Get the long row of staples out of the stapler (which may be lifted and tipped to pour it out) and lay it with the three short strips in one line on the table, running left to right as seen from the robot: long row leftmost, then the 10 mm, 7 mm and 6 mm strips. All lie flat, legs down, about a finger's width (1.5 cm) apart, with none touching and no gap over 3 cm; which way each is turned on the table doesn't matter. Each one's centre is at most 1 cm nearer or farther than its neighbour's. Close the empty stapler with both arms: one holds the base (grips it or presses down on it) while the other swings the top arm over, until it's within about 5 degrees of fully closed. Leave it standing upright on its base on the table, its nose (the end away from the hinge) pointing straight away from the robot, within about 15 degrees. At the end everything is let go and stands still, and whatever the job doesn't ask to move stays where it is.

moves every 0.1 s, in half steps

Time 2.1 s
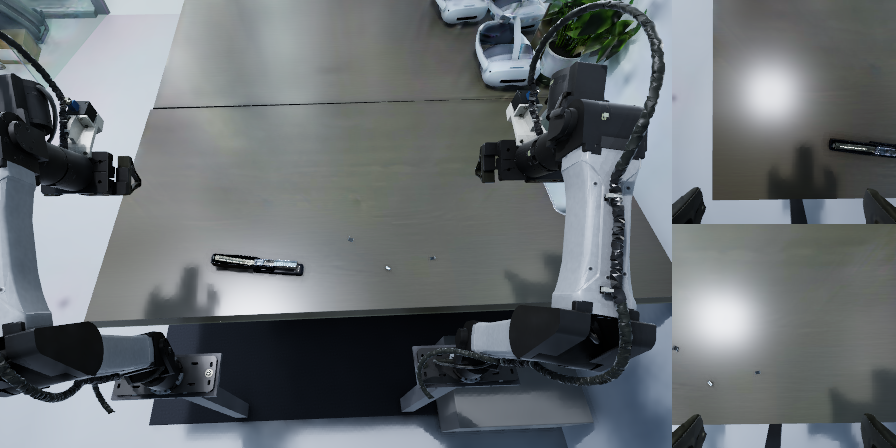C558 R577632361497588548600501504093 L402633354499588548600500503093

L512510505500506500463
L525520513502512500463
L545542510502524500479
L558552505504534500500
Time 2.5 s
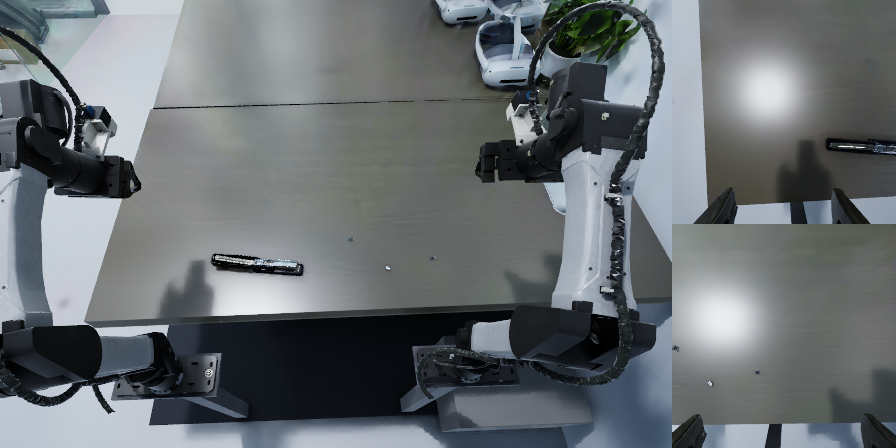C558 R577632361497588548600501504093 L405638355502589546600500497057

L566554499508544500500
L570550499512550497500
L568548501514554497500
L566546501514556497500
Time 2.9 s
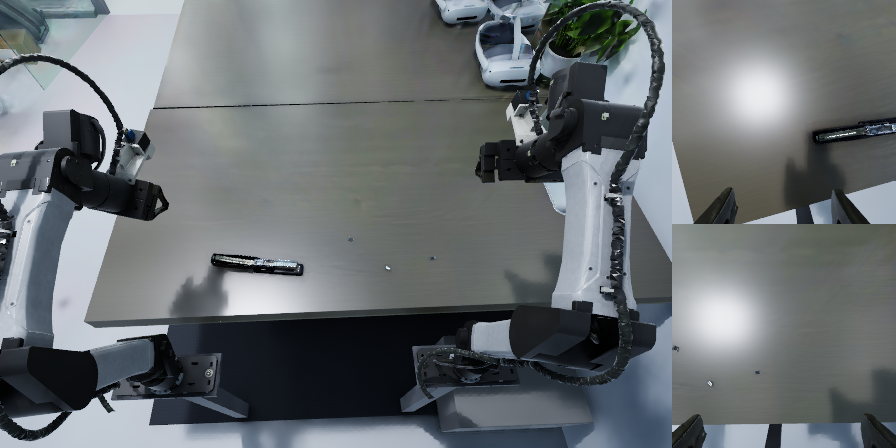C558 R577632361497588548600501504093 L415648353512588545597499475056

L564544503514558495500
L562542501514560495500
L562540501514560493500
L564540499514562493500
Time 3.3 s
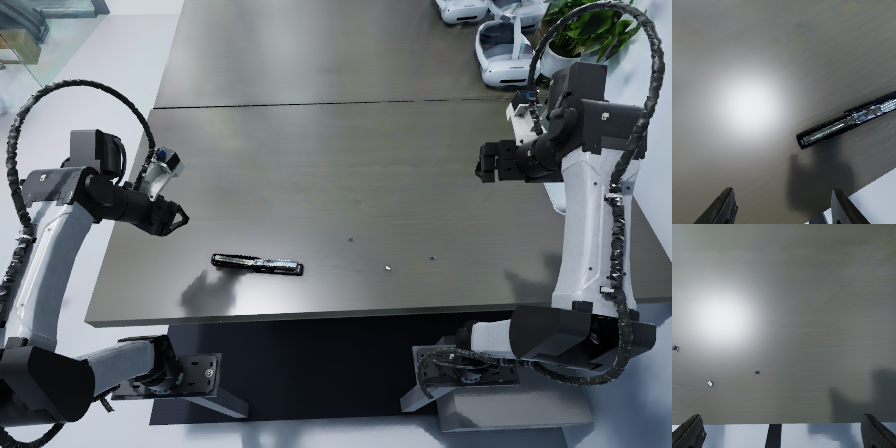C558 R577632361497588548600501504093 L422657353525587542587499450056

L564538497514562491500
L562538497512562491500
L562540495512562491500
L562544495510562492500
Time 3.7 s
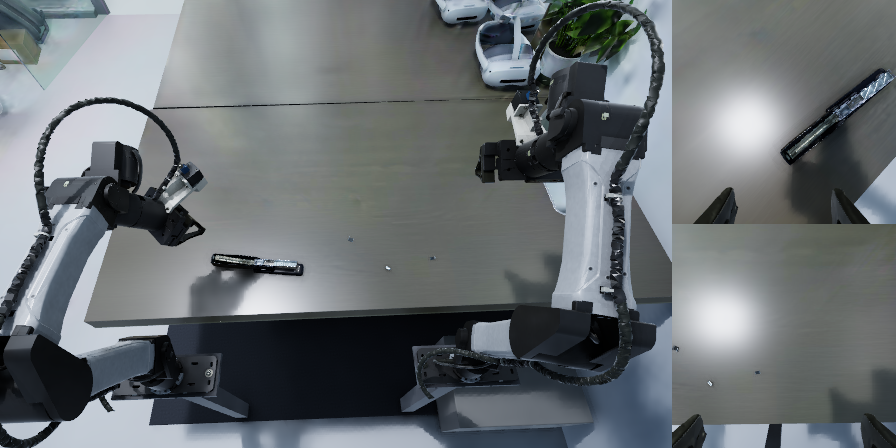C558 R577632361497588548600501504093 L429663352536585538572500431056

L564548493508562490500
L562548493506562490500
L564548491505562488500
L564550489505562488500
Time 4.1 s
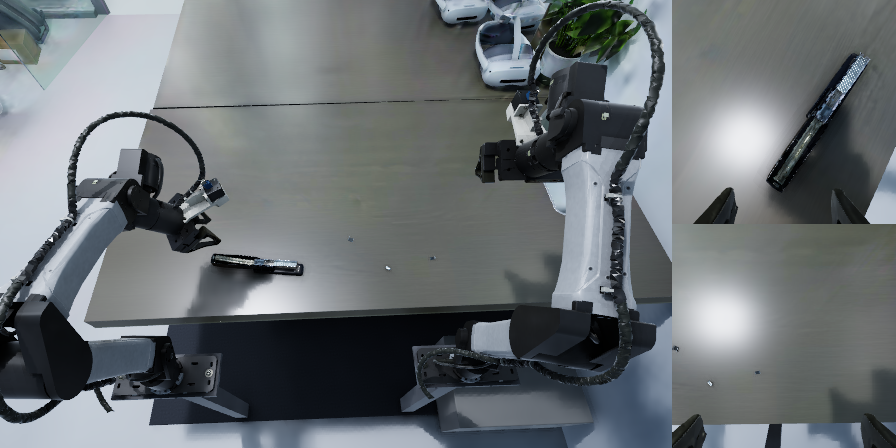C558 R577632361497588548600501504093 L437673352548584525547499412056

L565552485505562488500
L565554485505562488500
L567556483503560486500
L565554483501554486500
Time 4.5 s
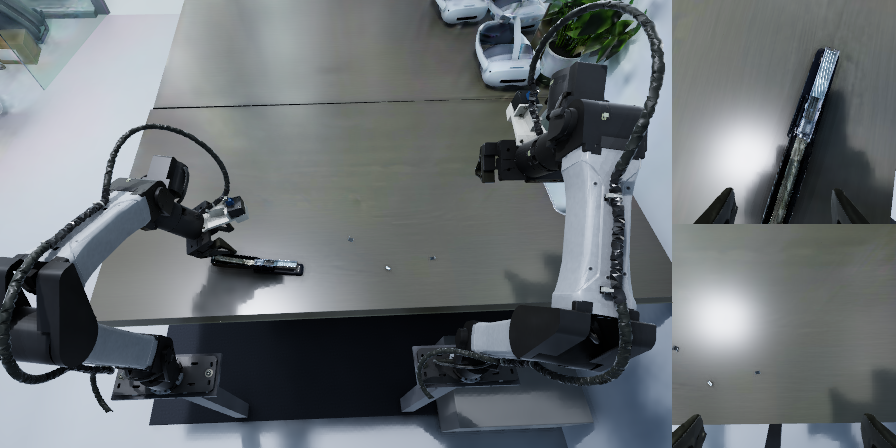C558 R577632361497588548600501504093 L446683351555583511520499402056

L553542484501544488500
L545534484501534488500
L539526482499528488500
L537526480498524490500
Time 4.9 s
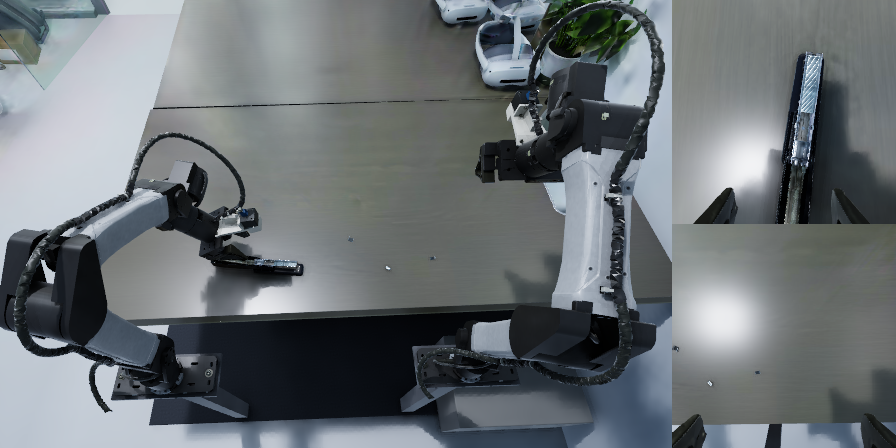C558 R577632361497588548600501504093 L451688352558582504505501400056

L535524478496520490500
L529520479494516490500
L525516479494514490500
L523516479494512490500
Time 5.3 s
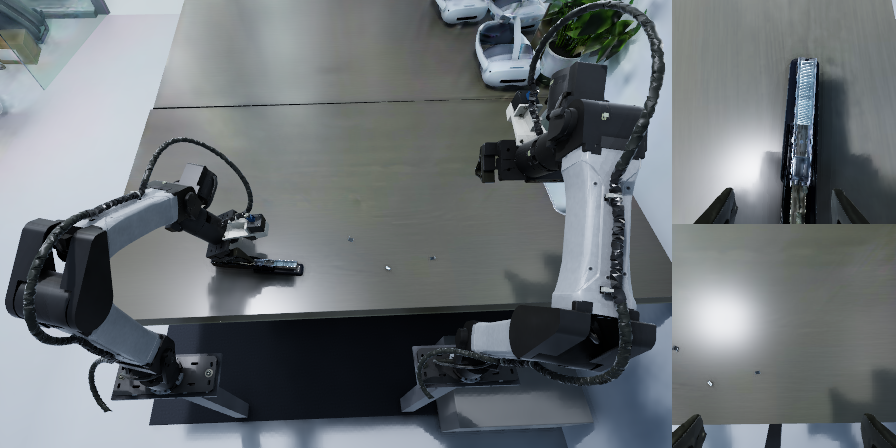C558 R577632361497588548600501504093 L454692351559581501497503400056

L523514477492512492500
L523516475492512492500
L521512475492512492500
L517508477492508492500
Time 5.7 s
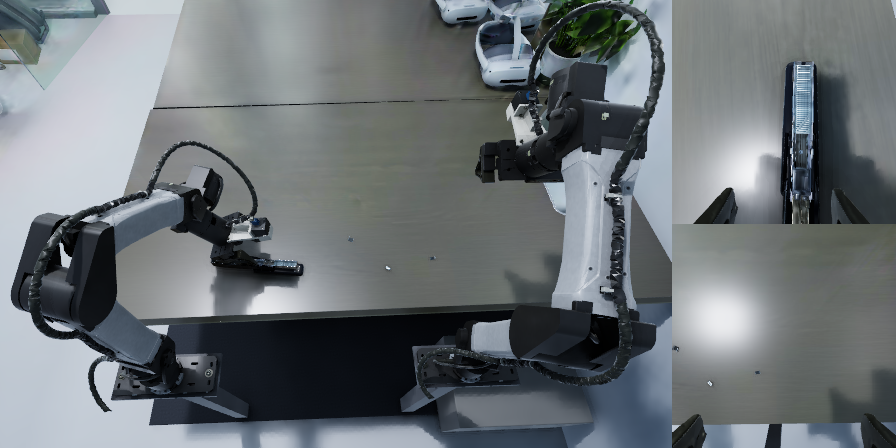C558 R577632361497588548600501504093 L456694351559581499494503400056

L513504477490506492500
L511504477490504492500
L511502475490504492500
L511502475490504492500
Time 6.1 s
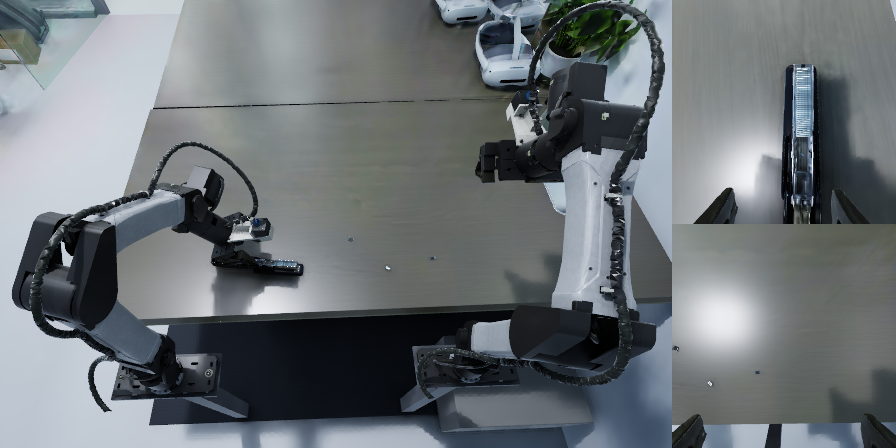C558 R577632361497588548600501504093 L457694351560580499493504400056

L509502478490504494500
L505502484492504496500
L501500488494502498500
L500500492
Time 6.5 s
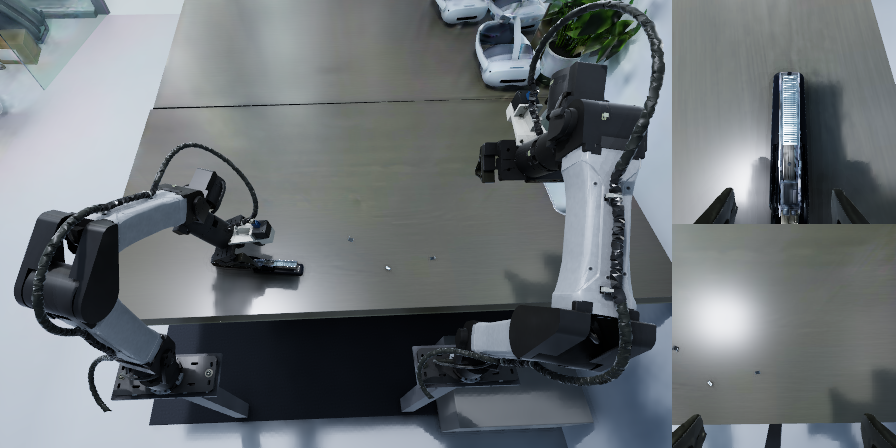C558 R577632361497588548600501504093 L458694349562579495491500400056

L498500496
hold
hold
hold
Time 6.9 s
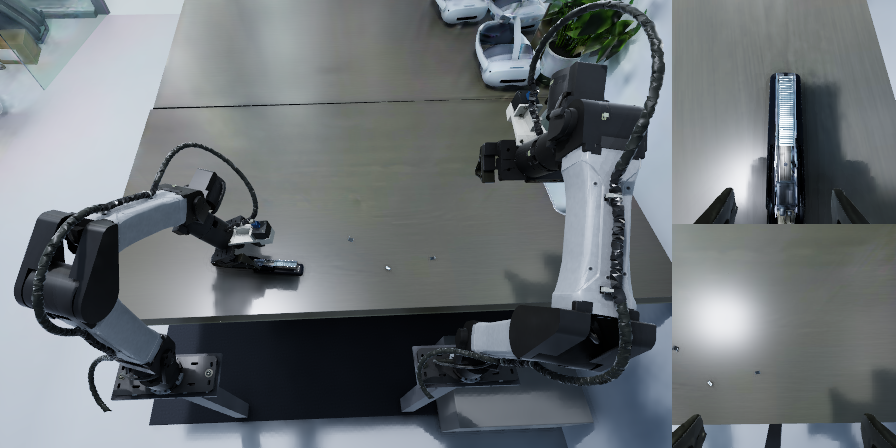C558 R577632361497588548600501504093 L458694348562578494491499400056

hold
L502518502
L504534504
L504534506
L504534510
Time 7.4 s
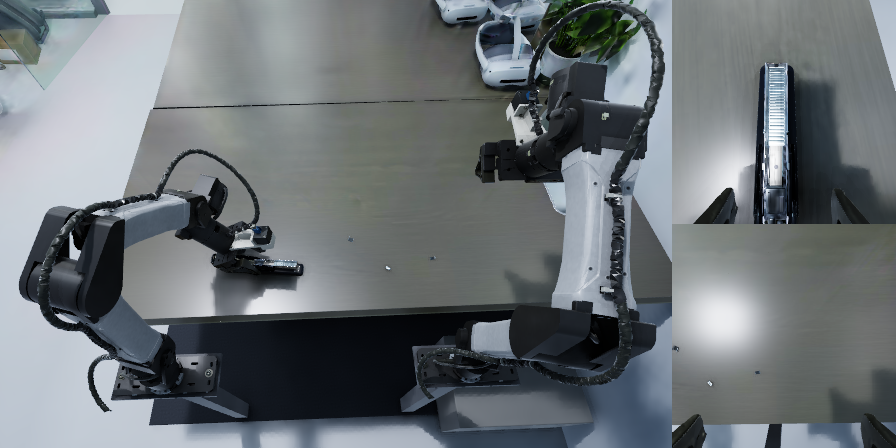C558 R577632361497588548600501504093 L458698347561579492490497401056

L505528516506500500500
L505528514506500500500
L505526512
L505518512506498500500
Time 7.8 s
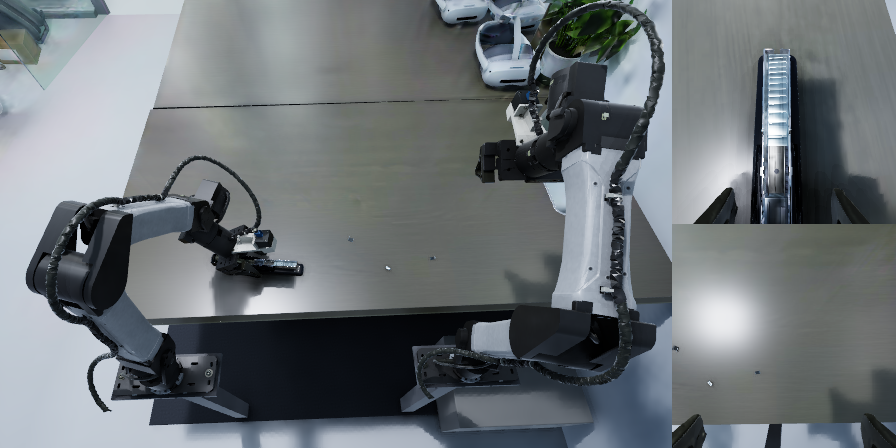C558 R577632361497588548600501504093 L458703347561578492490497401056

L505516512506498500500
L503516512
L502514510
L502516508
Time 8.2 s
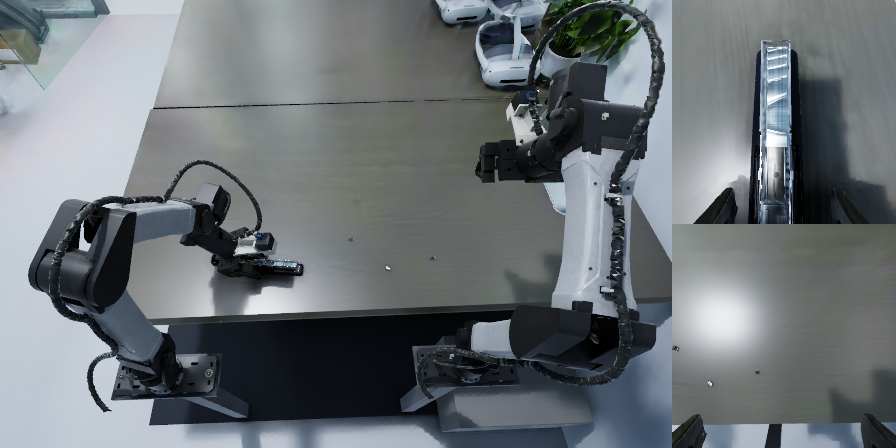C558 R577632361497588548600501504093 L458705347562578492490498401056

L502516506
L502514506
L502510508
L502504510
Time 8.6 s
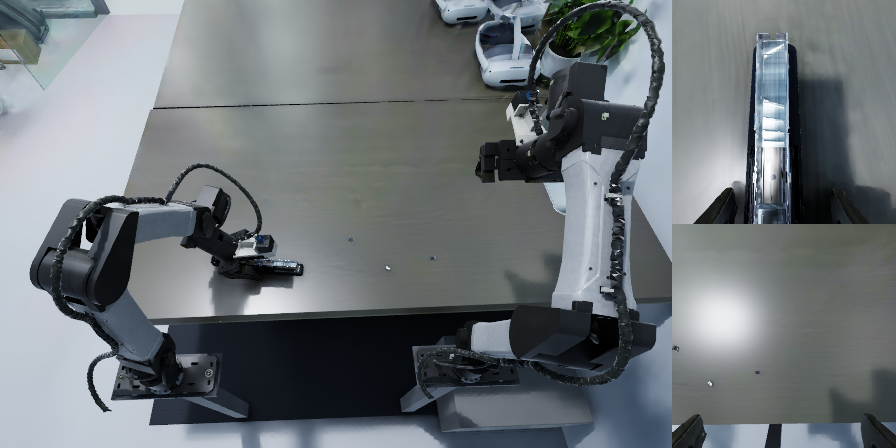C558 R577632361497588548600501504093 L458706347562578493490499400056

L502504508
L502504508
L500504508
L500504506
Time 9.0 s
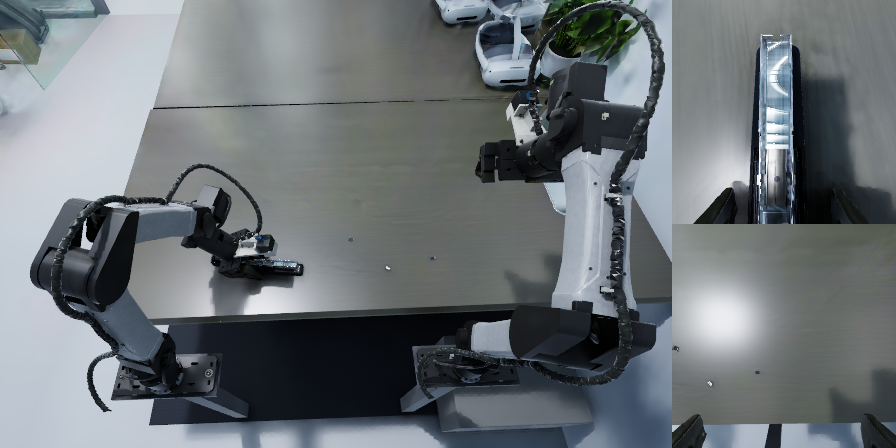C558 R577632361497588548600501504093 L458706347562578493490499400056

L500504504
L498504502
L498504502
hold
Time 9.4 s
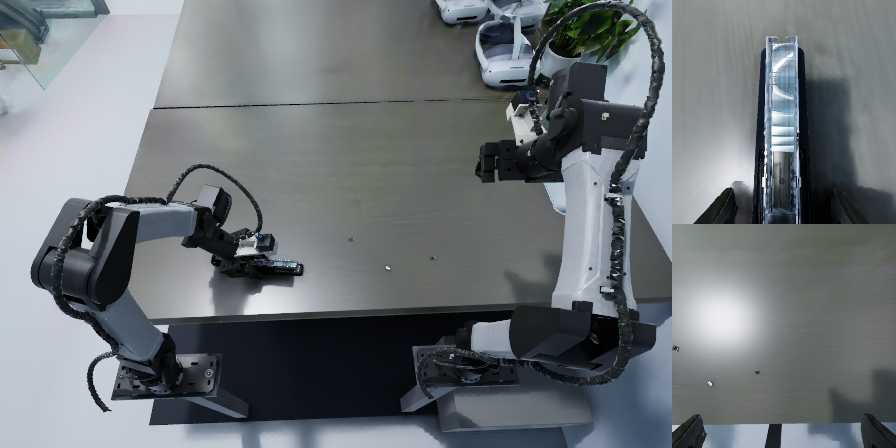C558 R577632361497588548600501504093 L459706348562578494491500400056

L498502500
L498502500
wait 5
L498506500
L498510500
L498510500
L498510500
L496510498
L496508498
L496510496
L496510496
L496510496
L496508496
L496508496
L496508496
L496508496
L496508496
L496508496
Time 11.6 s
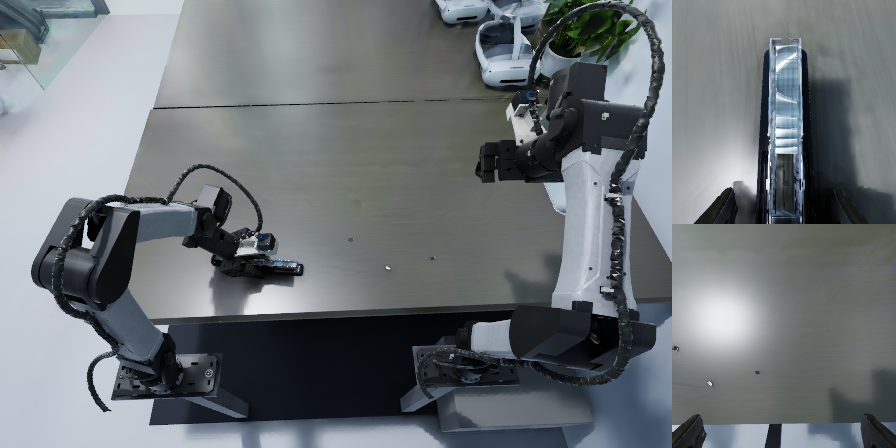C558 R577632361497588548600501504093 L459706348563578495491500400056

L496508496498500504466
L496508496498500504466
L494508496498500504481
L494508494498502504491
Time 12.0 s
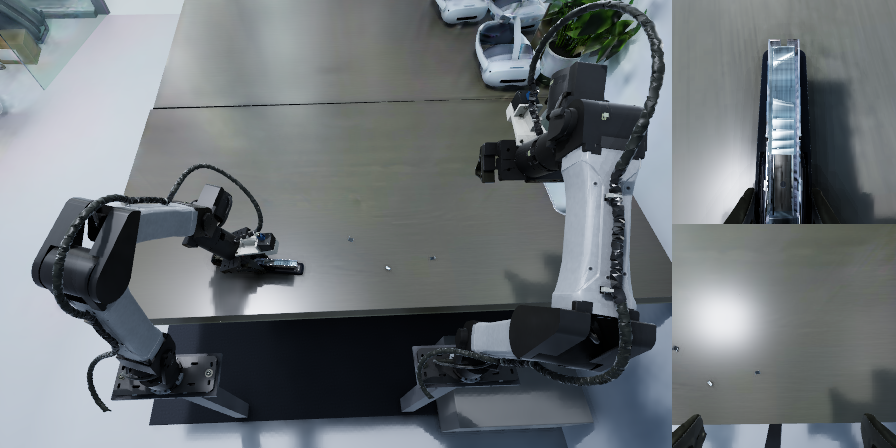C558 R577632361497588548600501504093 L459706349563577495491501400032

L494506490498502502491
L493508486498502502491
L495486486
L495466484
L493452482
L489440480
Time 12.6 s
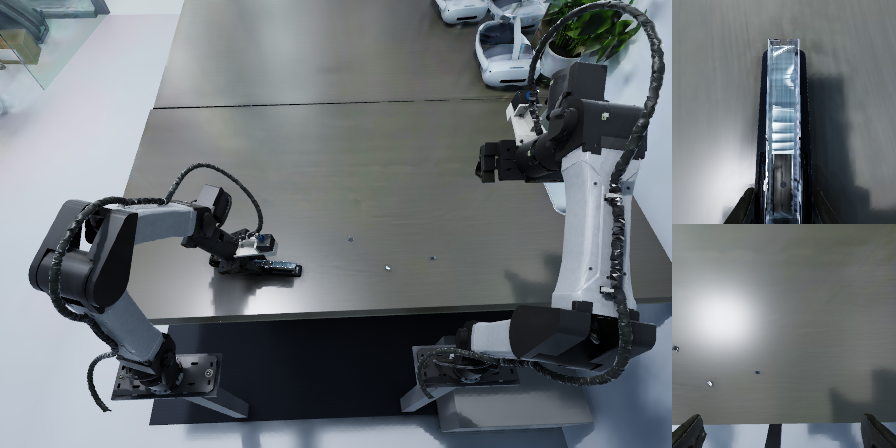C558 R577632361497588548600501504093 L458706346560580493491498400032

L482422495502502508490
L476404511507506512490
L470390535513510519490
L462384546513512525490
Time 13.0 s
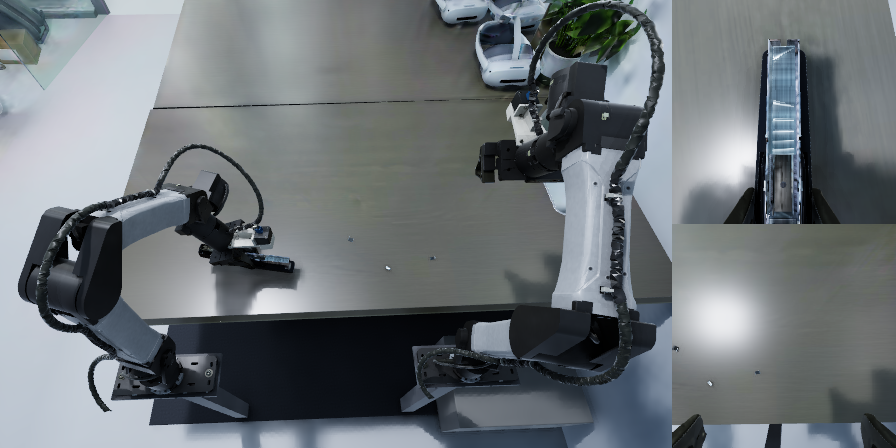C558 R577632361497588548600501504093 L454696349550586493490497401032

L454394548512514534490
L448406546508514540490
L444426543504514544490
L442440539502516546490
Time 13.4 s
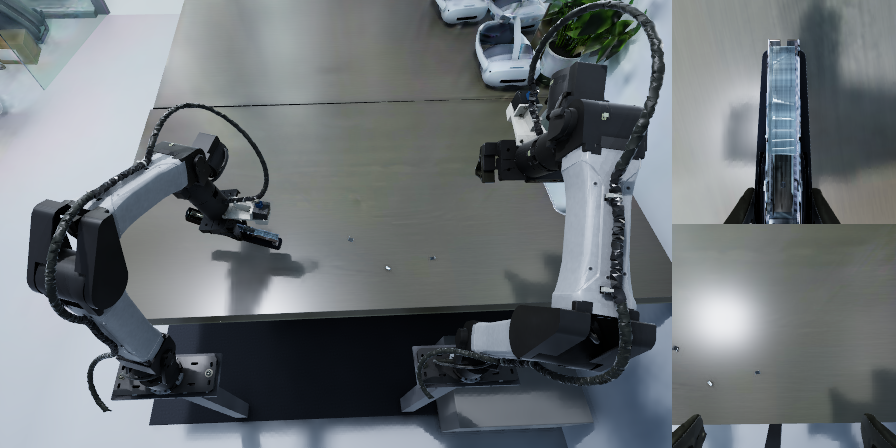C558 R577632361497588548600501504093 L447685360530595496485501401032

L442444537504516548490
L442442539508516548490
L446440543510516548490
L446440545510518548490
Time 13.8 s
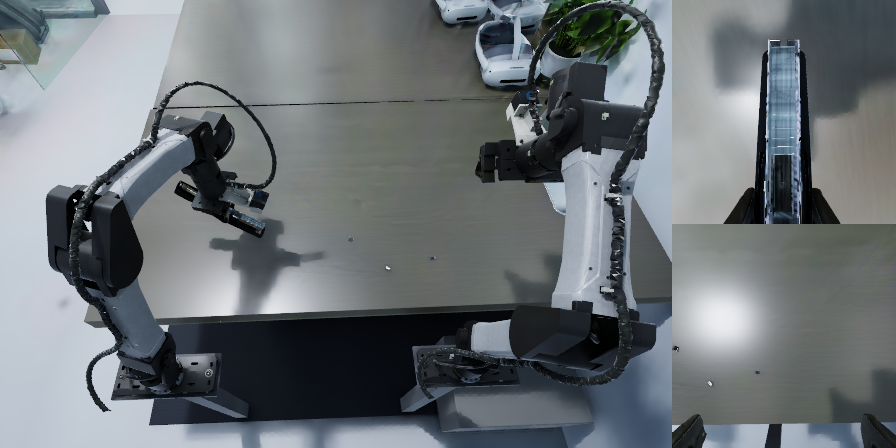C558 R577632361497588548600501504093 L439680369504600499479500402032

L446440547512516547490
L444442547512516547490
L446442545514516547490
L448442546514516549490
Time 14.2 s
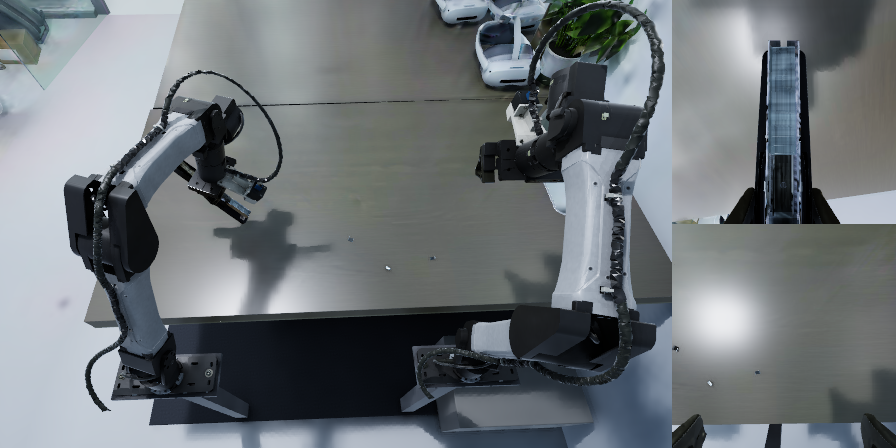C558 R577632361497588548600501504093 L432675378479598506473500404032

L450444546516516549490
L452446546516516549490
L454448542518514551490
L456448542520512551490
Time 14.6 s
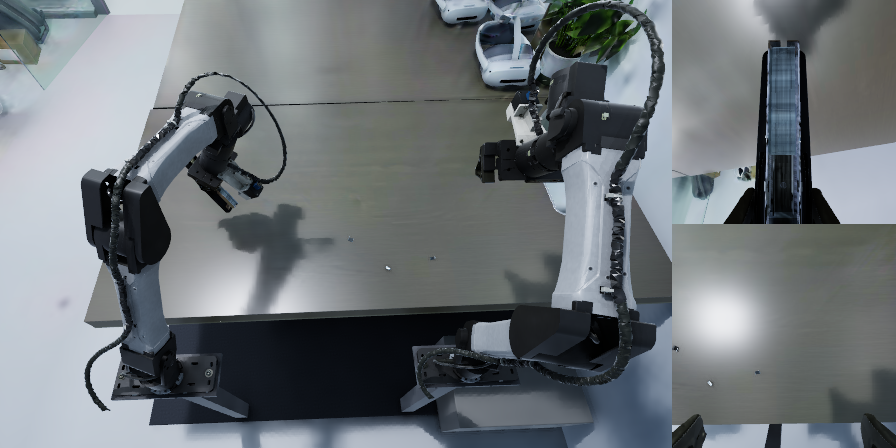C558 R577632361497588548600501504093 L426672385457589513467498406032

L464448536522510551490
L470448535526510551490
L476458533528508549490
L475470527528506549490
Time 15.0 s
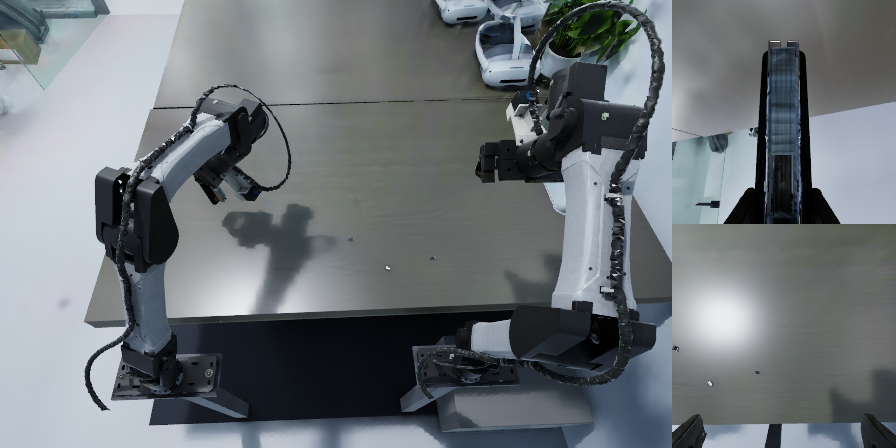C558 R577632361497588548600501504093 L423670389438575523462496408032

L479482517526504547490
L483486513528500547490
L488490511530500543490
L492492510530500541490
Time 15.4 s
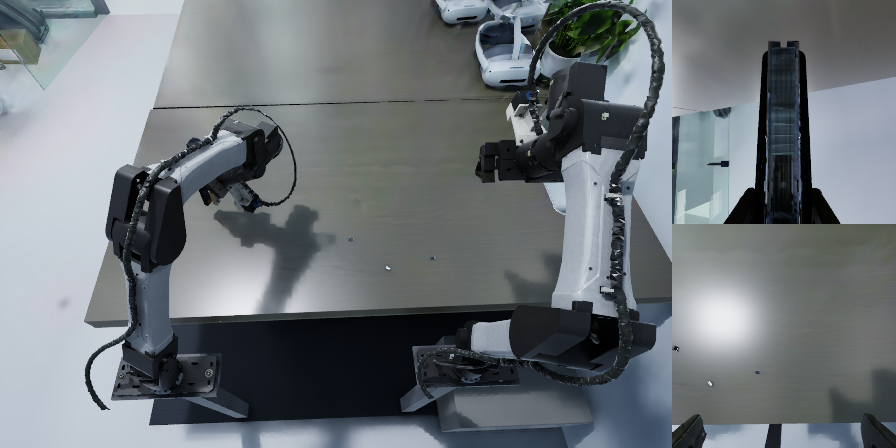C558 R577632361497588548600501504093 L422674389424558529460494408032

L490486508525500529490
L490482510525498527490
L490480508525498525490
L490480506523500523490
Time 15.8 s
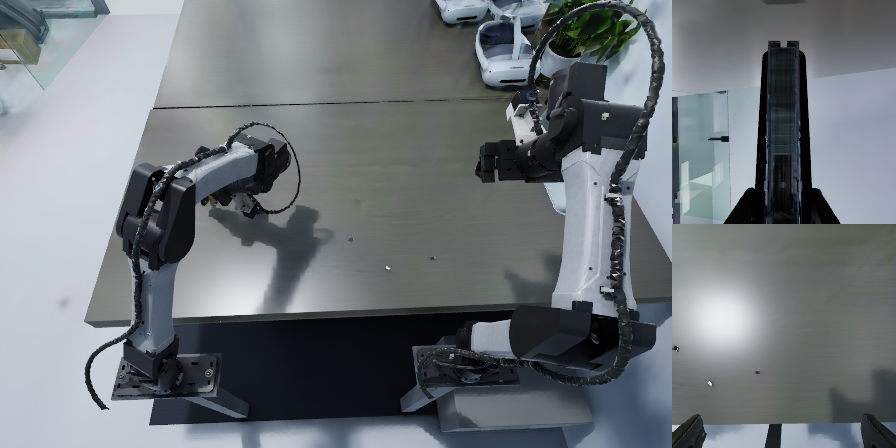C558 R577632361497588548600501504093 L422677389417546533461496408032

L492486502519500521490
L494484504517500519490
L496482506517500517490
L496484504515502517490
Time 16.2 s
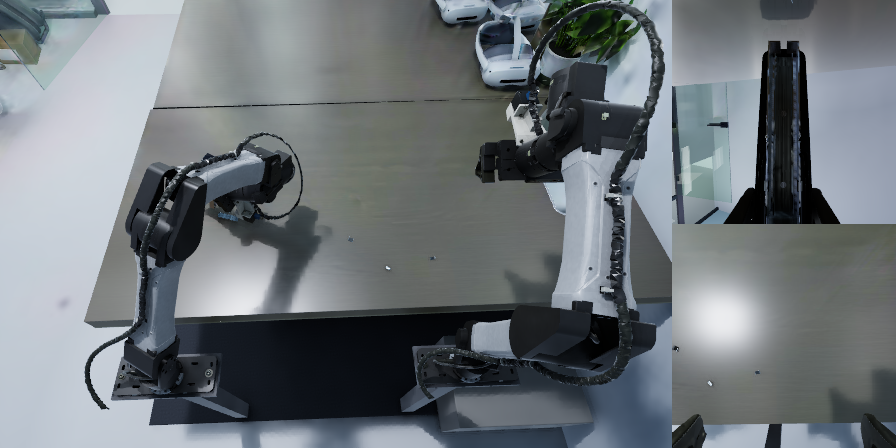C558 R577632361497588548600501504093 L422680389414538534462497408032

L494478502513502515490
L494474502511502514490
L494470506508500510490
L494468504508500508490
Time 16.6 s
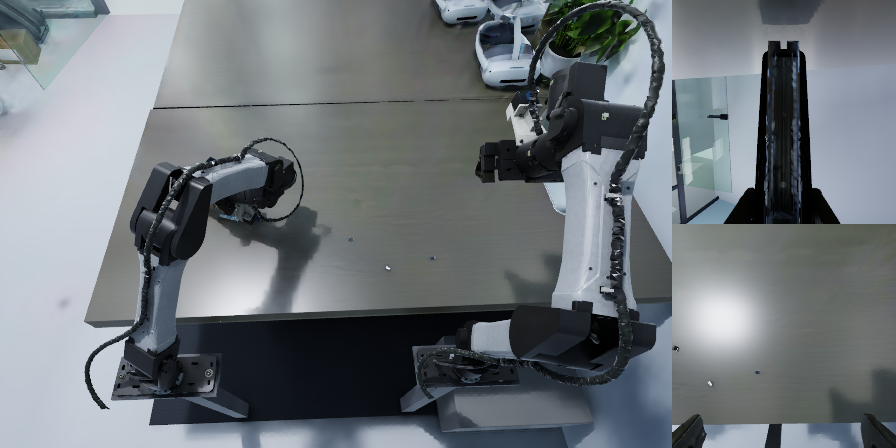C558 R577632361497588548600501504093 L422681389413534535462498408032

L496468504506502506490
L496464504504502506490
L496466504504502506490
L498470502
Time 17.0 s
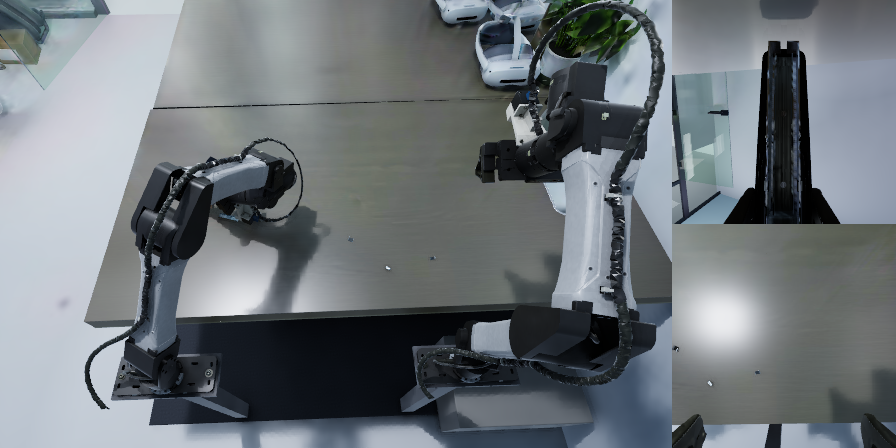C558 R577632361497588548600501504093 L421680389412531536461498408032

L498476502
L498480502
L500484500
L500488500
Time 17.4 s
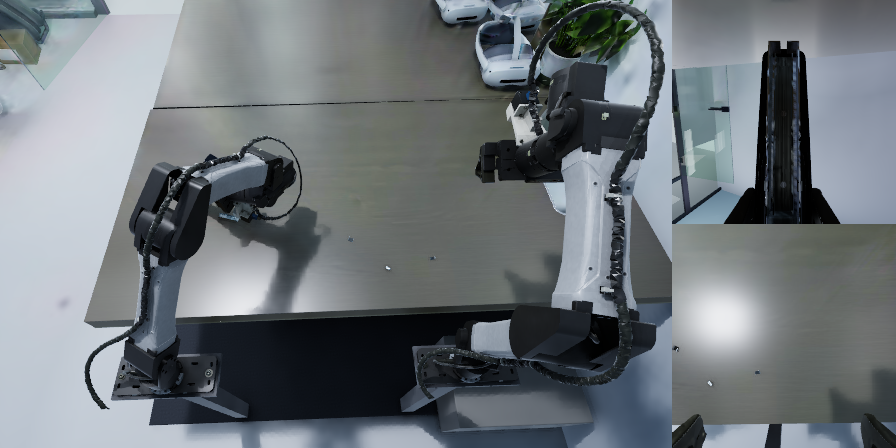C558 R577632361497588548600501504093 L421677390412530537461499408032

L500494500
hold
hold
L500504500
L500504500
L500504500
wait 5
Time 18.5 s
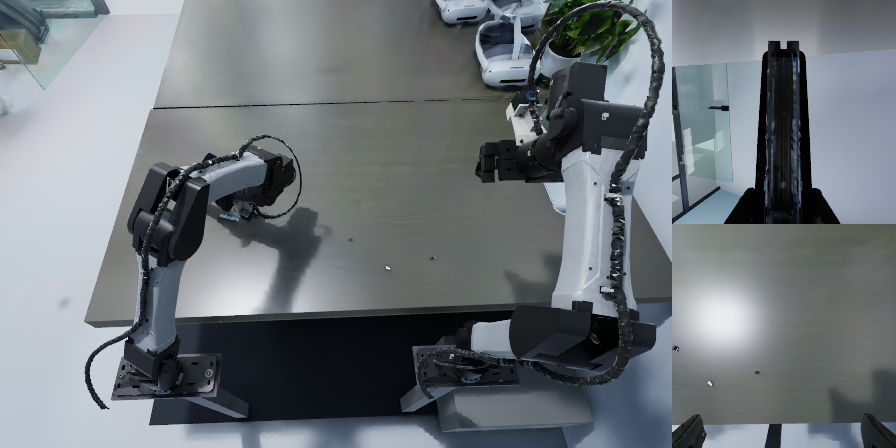C558 R577632361497588548600501504093 L421676390412530537461500408032

R500500500500500500460 L502492496493500488490
R500500500500500500460 L504482492489500476490
R500500500500500500460 L510462490484498463490
R500500500500500500460 L518446489484498455490
